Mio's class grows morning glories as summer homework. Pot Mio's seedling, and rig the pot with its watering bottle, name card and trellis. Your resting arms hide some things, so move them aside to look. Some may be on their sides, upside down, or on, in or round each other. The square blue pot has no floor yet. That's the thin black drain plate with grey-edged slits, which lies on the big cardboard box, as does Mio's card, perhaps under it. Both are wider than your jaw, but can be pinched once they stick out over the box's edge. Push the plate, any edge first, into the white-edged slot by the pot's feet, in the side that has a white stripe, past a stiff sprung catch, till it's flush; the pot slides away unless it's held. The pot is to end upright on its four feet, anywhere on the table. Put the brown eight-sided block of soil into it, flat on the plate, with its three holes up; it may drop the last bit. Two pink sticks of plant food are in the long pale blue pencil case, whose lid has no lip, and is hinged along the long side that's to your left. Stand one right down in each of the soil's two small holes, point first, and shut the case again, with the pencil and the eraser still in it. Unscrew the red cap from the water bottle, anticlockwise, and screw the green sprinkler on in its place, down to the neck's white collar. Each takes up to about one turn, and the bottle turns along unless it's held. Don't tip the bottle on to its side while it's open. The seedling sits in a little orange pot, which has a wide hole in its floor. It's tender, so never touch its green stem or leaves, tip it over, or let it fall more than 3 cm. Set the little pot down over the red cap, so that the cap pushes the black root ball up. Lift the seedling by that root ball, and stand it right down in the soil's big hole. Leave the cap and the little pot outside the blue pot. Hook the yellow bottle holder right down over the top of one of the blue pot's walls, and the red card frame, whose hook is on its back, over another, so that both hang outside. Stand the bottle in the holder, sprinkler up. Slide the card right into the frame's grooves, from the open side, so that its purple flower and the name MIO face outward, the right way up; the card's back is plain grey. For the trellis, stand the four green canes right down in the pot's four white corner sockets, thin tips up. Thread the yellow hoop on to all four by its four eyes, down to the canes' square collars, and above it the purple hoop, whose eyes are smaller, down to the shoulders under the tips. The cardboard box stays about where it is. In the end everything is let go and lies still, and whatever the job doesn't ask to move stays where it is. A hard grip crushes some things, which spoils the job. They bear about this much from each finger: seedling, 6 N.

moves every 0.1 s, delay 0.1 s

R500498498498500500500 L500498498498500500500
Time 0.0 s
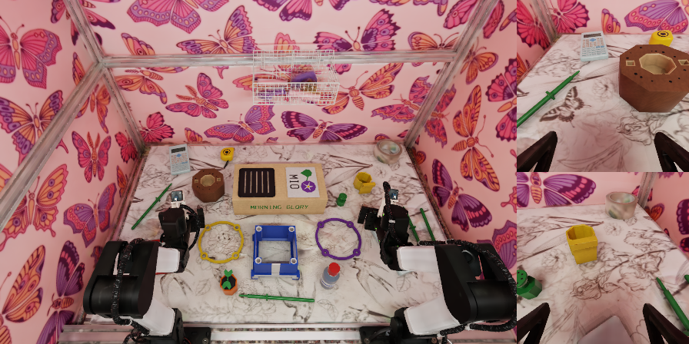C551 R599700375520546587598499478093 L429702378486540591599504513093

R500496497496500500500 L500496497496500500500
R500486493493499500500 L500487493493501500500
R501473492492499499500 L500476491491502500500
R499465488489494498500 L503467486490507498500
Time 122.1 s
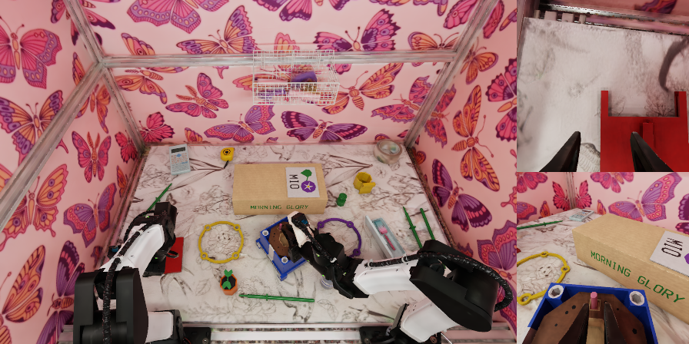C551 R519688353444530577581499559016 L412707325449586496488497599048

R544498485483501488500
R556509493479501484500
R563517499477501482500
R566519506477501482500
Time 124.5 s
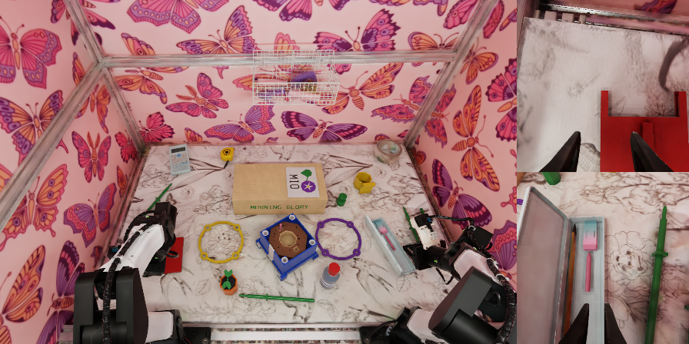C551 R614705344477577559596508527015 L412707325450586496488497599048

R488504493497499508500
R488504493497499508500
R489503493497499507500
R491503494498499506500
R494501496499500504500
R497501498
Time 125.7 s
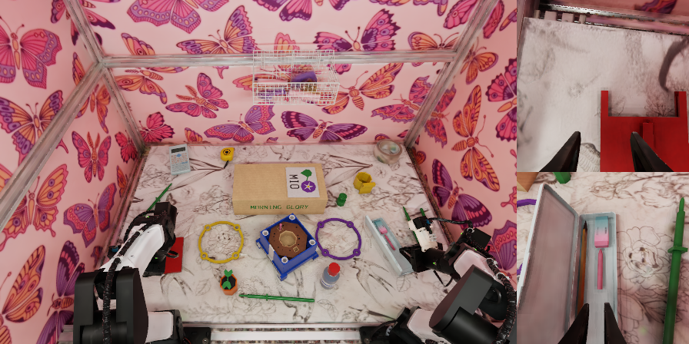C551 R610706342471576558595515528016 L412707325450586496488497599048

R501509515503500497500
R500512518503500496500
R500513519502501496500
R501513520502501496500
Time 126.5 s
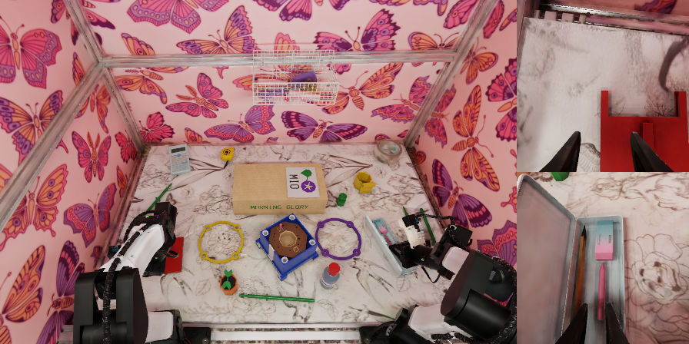C551 R607714348468575558594517530018 L412707325450586496488497599048

R504503502499502497500
R504502502499501497500
R504502502499501497500
R504502502499501497500
R504502502499501497500
R504502502499501496500
R504501502499501497500
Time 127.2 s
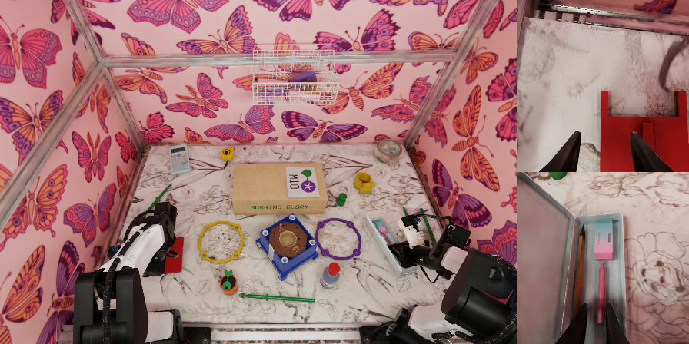C551 R607714348468575558594517529018 L412707325450586496488497599048

R504501502499501497500
R504501501
R503501501
R503501500
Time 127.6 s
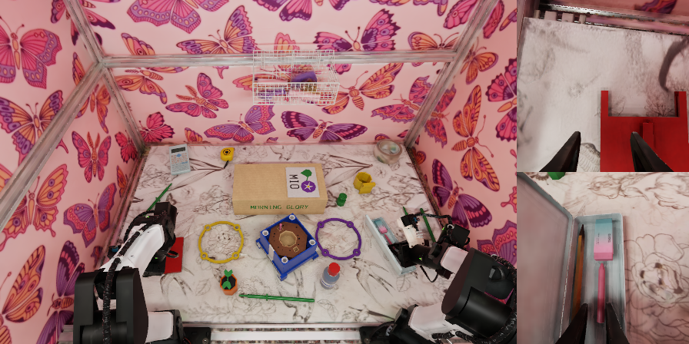C551 R607714349469576558594516529018 L412707325450586496488497599048

R503501500
R502501499
R502501499
hold
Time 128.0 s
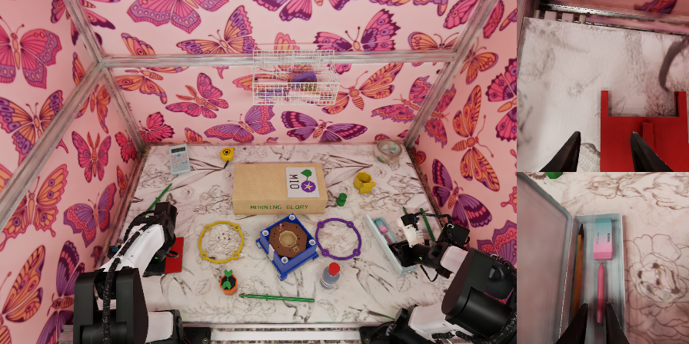C551 R607715349470576558595515529018 L412707325450586496488497599048

hold
hold
hold
hold
R499501499500500500481
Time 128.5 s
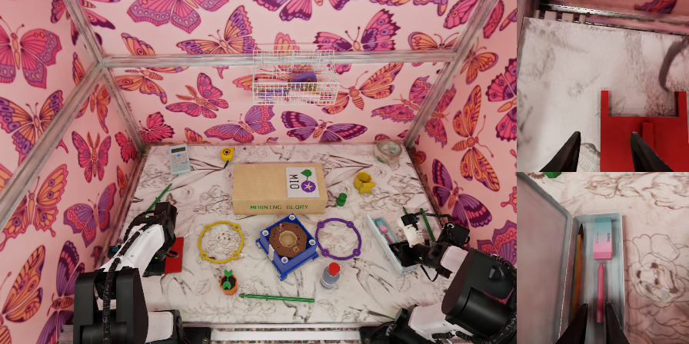C551 R608715349471576558595515528018 L412707325450586496488497599048

R499501499500500500481
R497500499500499502494
R497500499500499502495
R497500499500499501495
R495495497499499502495
R494490494497499503495
R490474493494500507495
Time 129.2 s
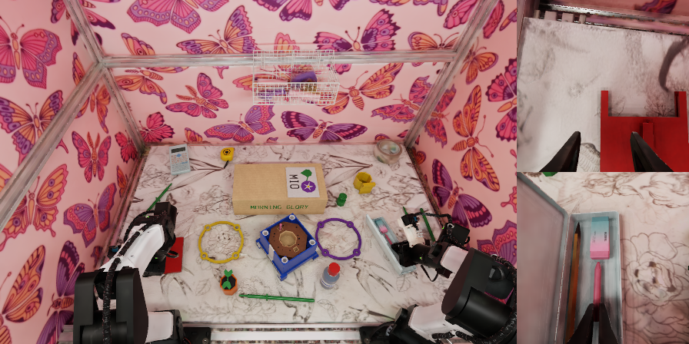C551 R608715349472577557595515528006 L412707325450586496488497599048

R486459494491500510495
R481436498490502514494
R473423497488502517494
R464419490485504520494
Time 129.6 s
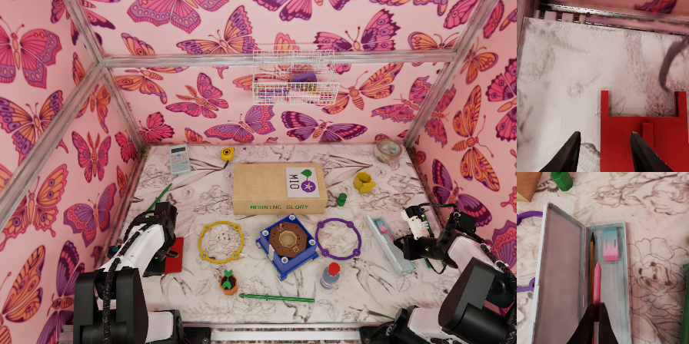C551 R606702349467580550594524525006 L412707325450586496488497599048

R457419483483505522494
R447430482478507525494
R440438485475509527495
R436455492473510529495
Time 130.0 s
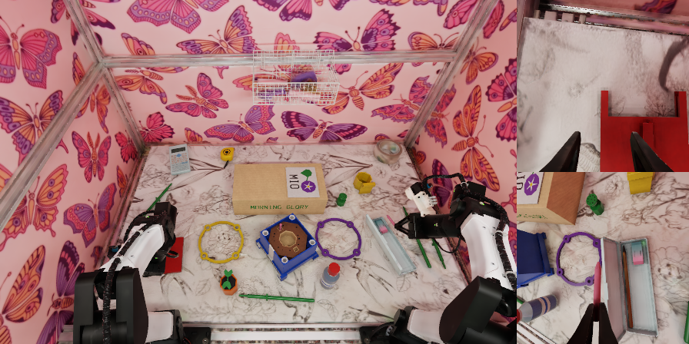C551 R599681349459581542591537518006 L412707325450586496488497599048

R438468499471512529495
R439480501467514527494
R440483501465514524494
R439484498463515519494
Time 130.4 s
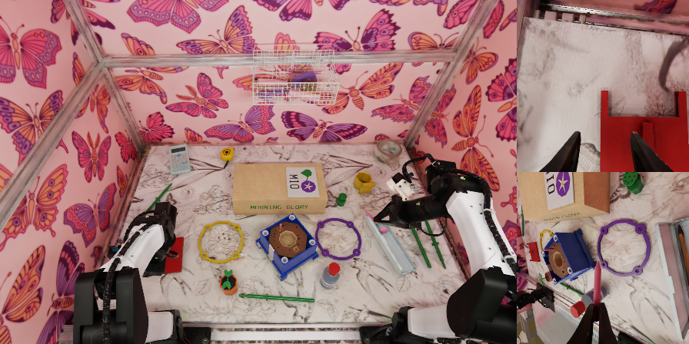C551 R578673349442579519580560494006 L412707325450586496488497599048

R439485494461515516494
R439487489460515511494
R441488486458515508494
R441492484458515504494
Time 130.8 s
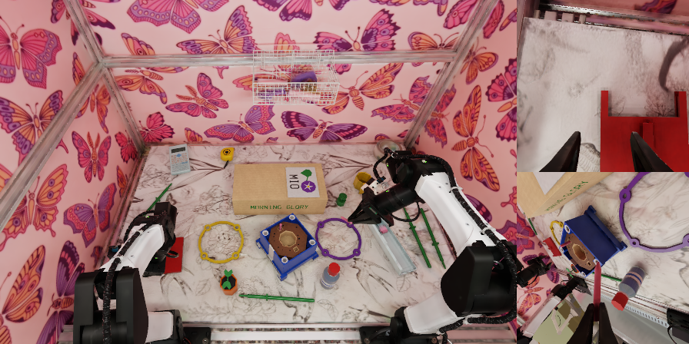C551 R560673347435576495572558462006 L412707325450586496488497599048

R442495483458515501494
R441503483459514498494
R442508485459514495494
R448514488463513494494
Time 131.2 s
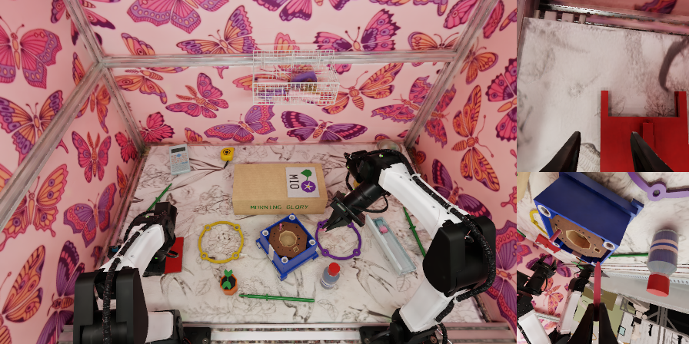C551 R543677342437572471569533435006 L412707325450586496488497599048

R454516491468512494494
R467511494476510495494
R475505497484508497494
R484496500491506501494
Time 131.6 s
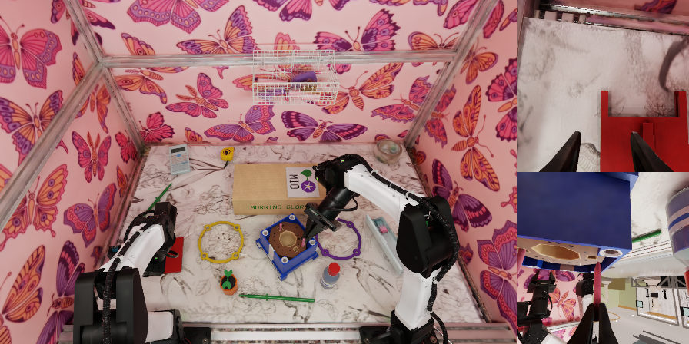C551 R531685338442567454565503424006 L412707325450586496488497599048

R489491500495505503494
R491490500498503505494
R491490500498502505494
R492490500499502505494
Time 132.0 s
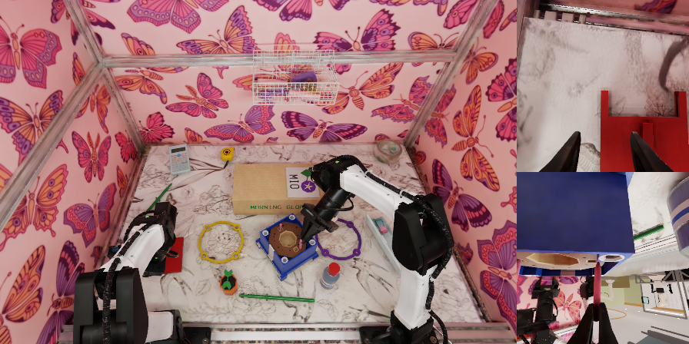C551 R529686338443567453562498422006 L412707325450586496488497599048

R492490500499501505494
R493491500499501505494
R495492500500500504494
R497495499
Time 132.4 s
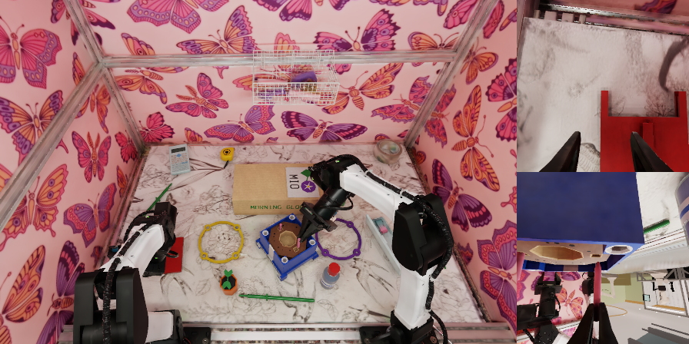C551 R528685338440564453561499421006 L412707325450586496488497599048

R499497499
hold
hold
hold
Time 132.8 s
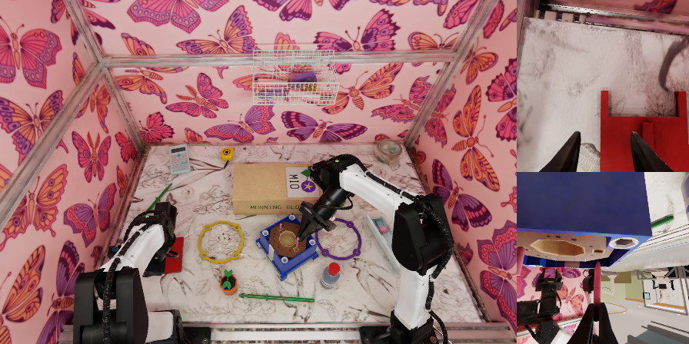C551 R527684338439563453561500421006 L412707325450586496488497599048

R501504501
R501508503502500500494
R501513504
R501518504
R502523502501500500494
R502526501501500501495
R502526501
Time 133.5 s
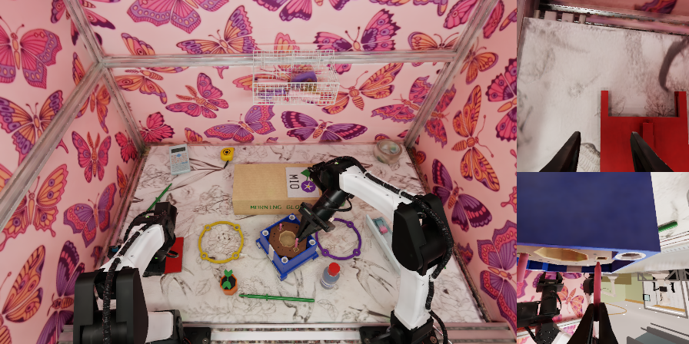C551 R527686339438564454561502421006 L412707325450586496488497599048

R501524501500499500495
R501518501
R502514500499500499495
R502512500
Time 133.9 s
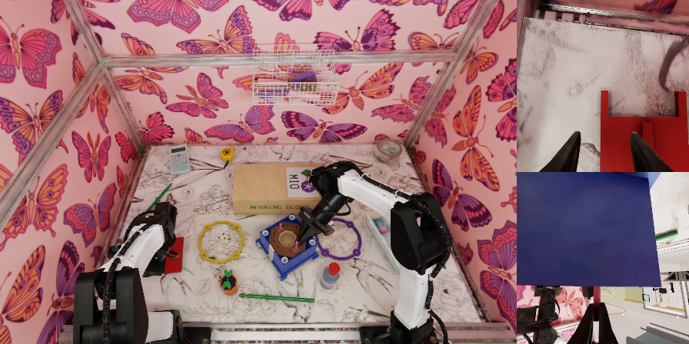C551 R527691338438563453561502421006 L412707325450586496488497599048

R502511500
R502510500
R502510500
R502510500
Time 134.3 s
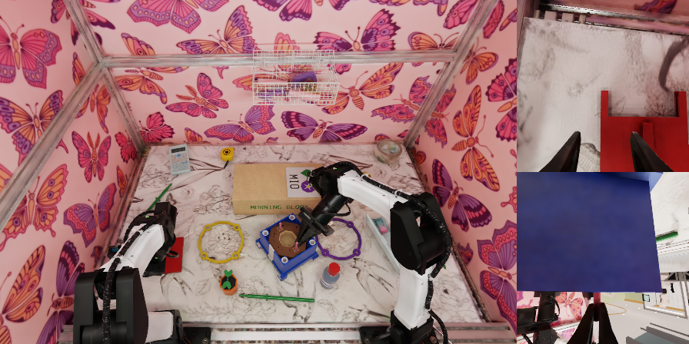C551 R527691338438563453561502421006 L412707325450586496488497599048

R502508500
R502506500
R502504500
R501502499
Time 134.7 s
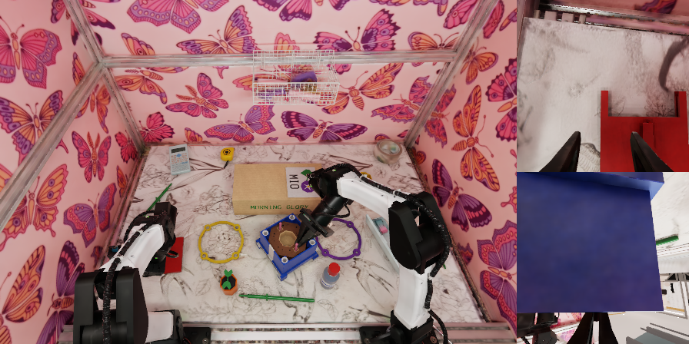C551 R527693338438563453561502421006 L412707325450586496488497599048

hold
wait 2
R501500500500499500514
R501500500500499500510
R501500499500499500507
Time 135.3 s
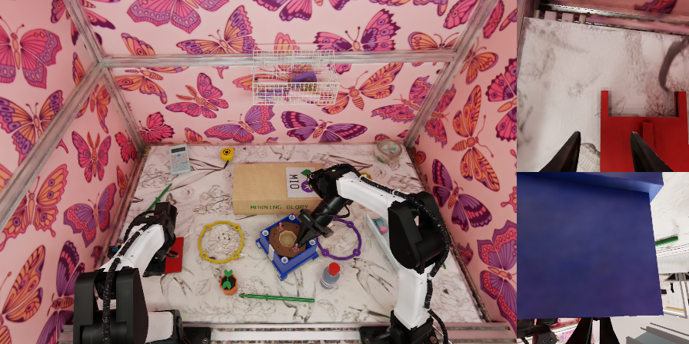C551 R527693338438563453562501421012 L412707325450586496488497599048

hold
hold
hold
hold
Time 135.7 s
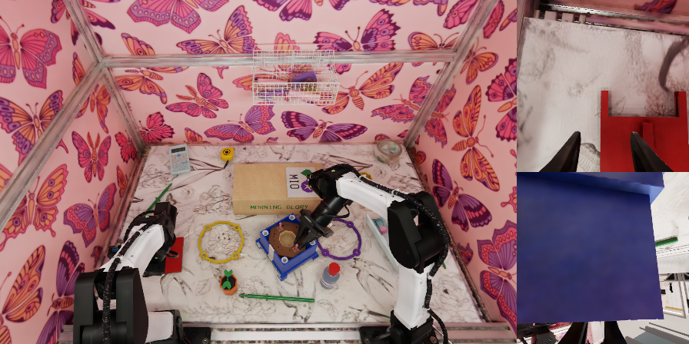C551 R527694338439563453562501422016 L412707325450586496488497599048

R505495501498500499500
R510491503497501498500
R521484507502498497500
R531479510507495496500
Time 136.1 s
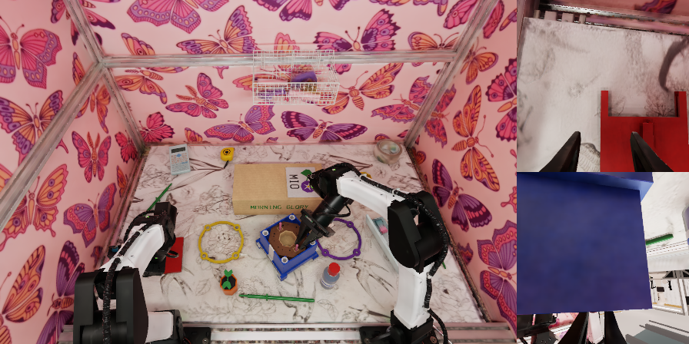C551 R529692338439563451562499422016 L412707325450586496488497599048

R540480512520488495500
R544482511530482494500
R547480508536477493500
R548477508538474492500
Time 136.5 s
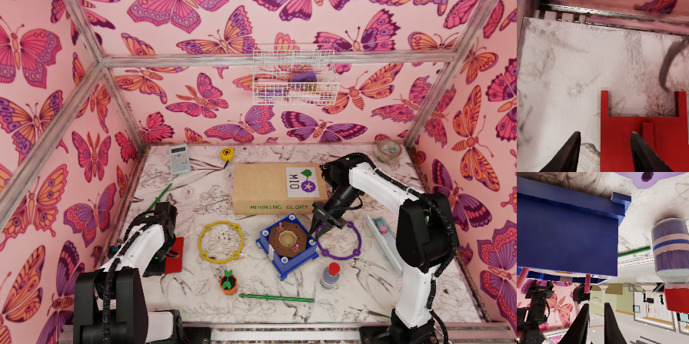C551 R539688342446572457569509429016 L412707325450586496488497599048

R551480508537473489500
R552483509535472486500
R554488512535472483500
R555492514534472481500
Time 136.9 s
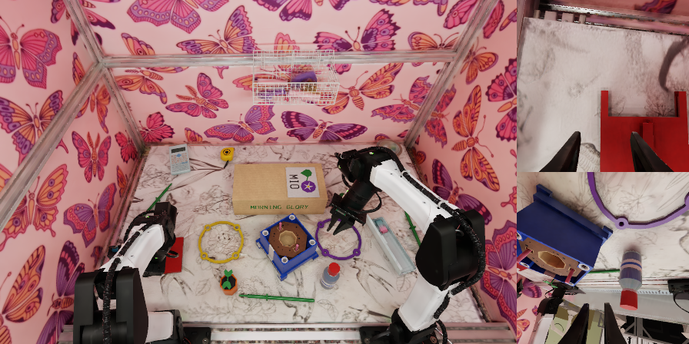C551 R551682344459587471584523450016 L412707325450586496488497599048

R555500516533472478500
R554505520533473477500
R554511524532473475500
R554514529533474474500
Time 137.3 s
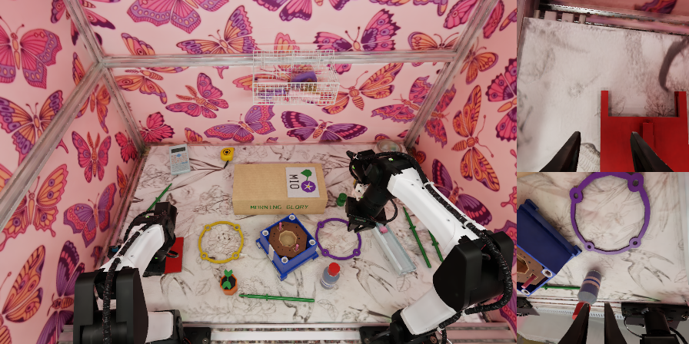C551 R567680345484598491598515485016 L412707325450586496488497599048

R553516532533475473500
R552517534534476472500
R546514532532478475500
R541510530529480477500
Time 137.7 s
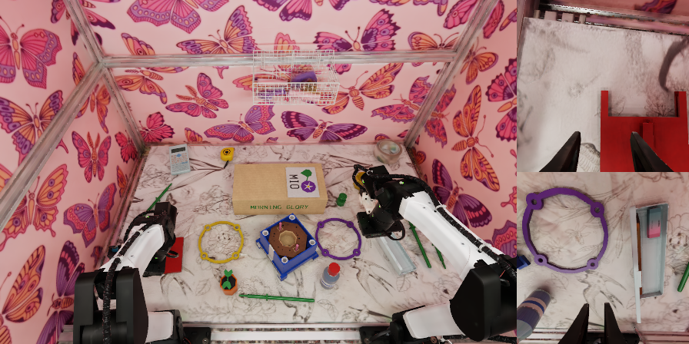C551 R581689346506599511599493512016 L412707325450586496488497599048

R529503525522484483500
R521500520516488488500
R512496516511493493500
R508495511508497496500
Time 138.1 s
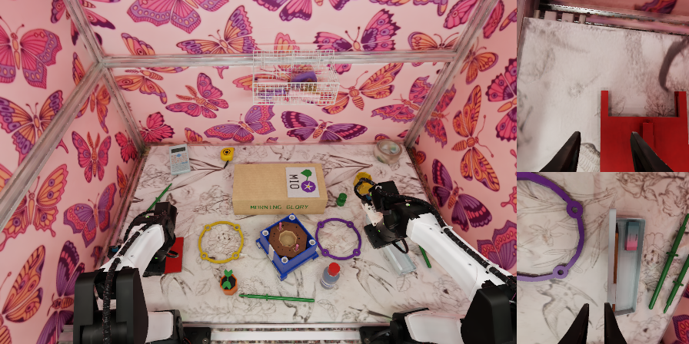C551 R589694347516596524593477528016 L412707325450586496488497599048

R505492511508499497500
R505492511508501498500
R505492511508501498500
R505493511508502498500
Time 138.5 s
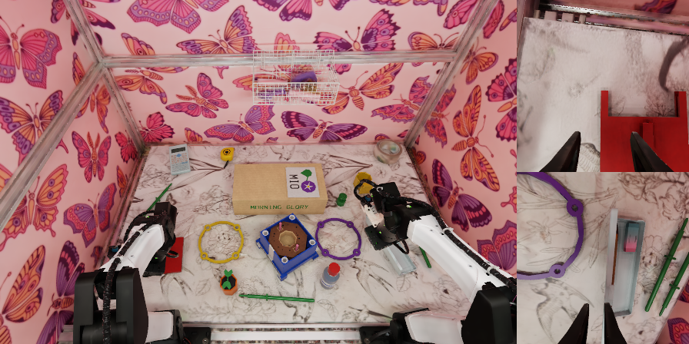C551 R589694347517595525592476531016 L412707325450586496488497599048

R505493511508502498500
R505493511508502498500
R504493510507502499500
R503495508505502499500
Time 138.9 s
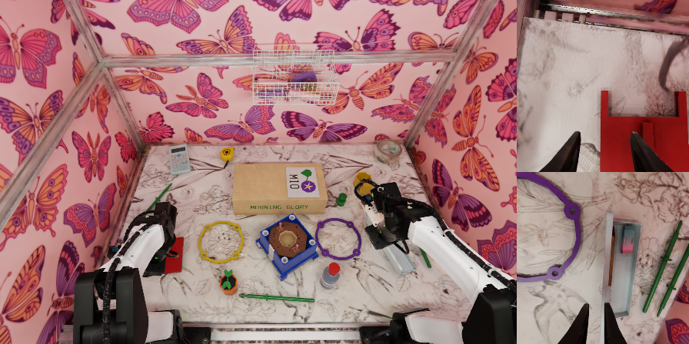C551 R589694347517595527592474530016 L412707325450586496488497599048

R501497505503501500500
R500499502
hold
hold
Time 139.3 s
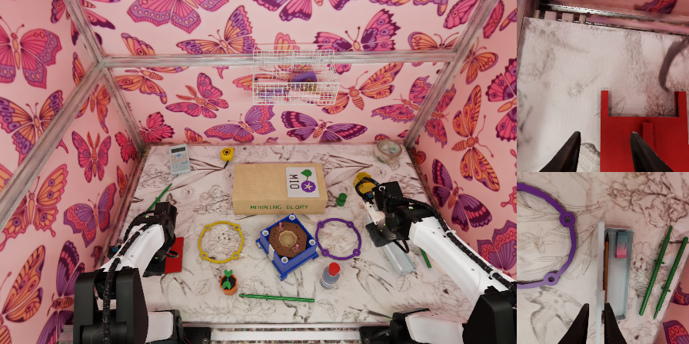C551 R590692349518593531592472528016 L412707325450586496488497599048

hold
hold
R500505505501501501518
R500509511502501501518
R502518517503501501510
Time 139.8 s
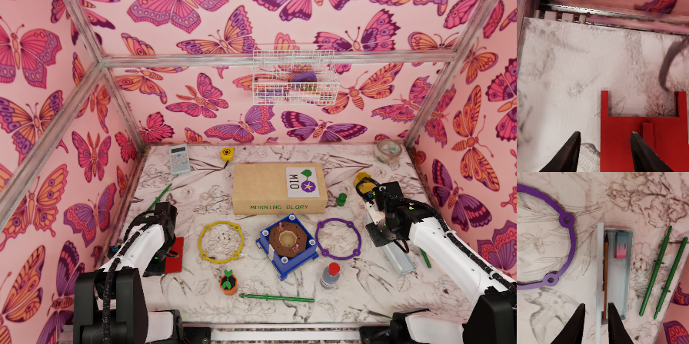C551 R590692349518593532592472528023 L412707325450586496488497599048

R503525522503501501500
R503526517501500501500
R502522513
R500513507500498501500
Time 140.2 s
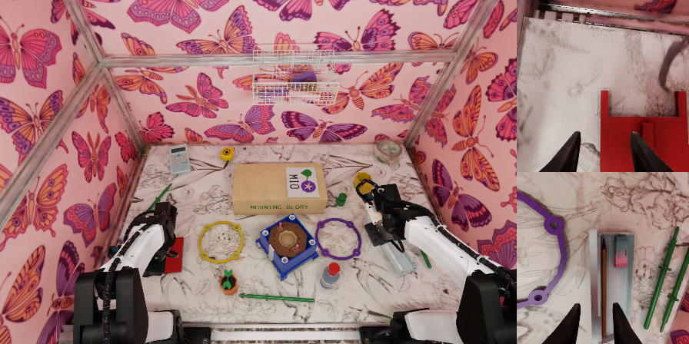C551 R593700353520593532593472525033 L412707325450586496488497599048

R498509501498498501500
R497505500498498501500
R496505500498498501500
R496505500498498501500
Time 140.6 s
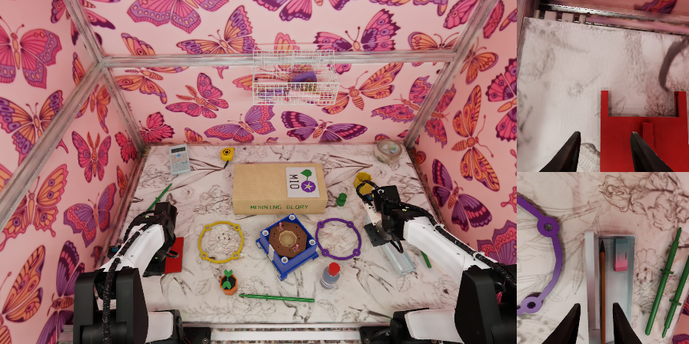C551 R593702354520592532593471524033 L412707325450586496488497599048

R496504500498498501500
R496505500498498501500
R496505500498498501500
R496504500498498501500
R497502500
R498500500
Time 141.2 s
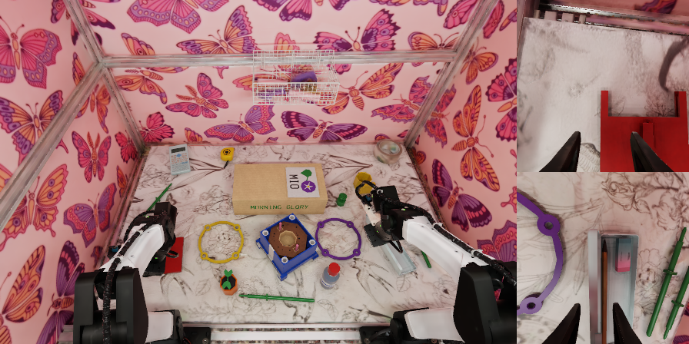C551 R593703354519593531593472526033 L412707325450586496488497599048

hold
hold
R500499500500500500474
R500499501500500500474
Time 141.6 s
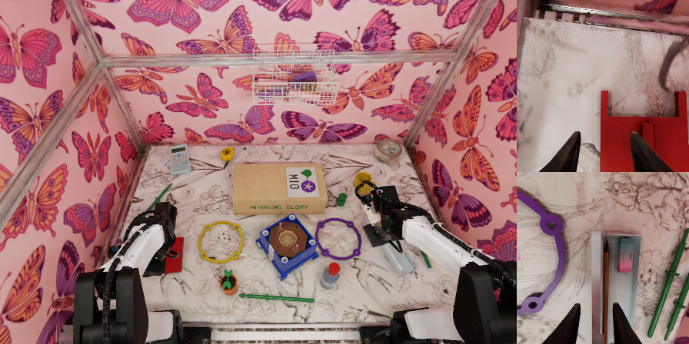C551 R593703354519593531593473526026 L412707325450586496488497599048

R500499500500500500487
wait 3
R499499500499500505500
R498500499497499509500
R496499499494498518500
